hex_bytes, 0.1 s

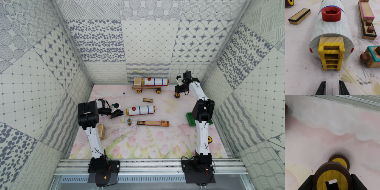R 335 805 702, -14 89 42, 96 3 27, 51. L -174 865 499, 90 42 11, 13 0 -99, 19. Camera 894, 0 78 63, 100 0 0

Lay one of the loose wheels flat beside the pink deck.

7F174C7E58147F77F0E28800800800800800800C83
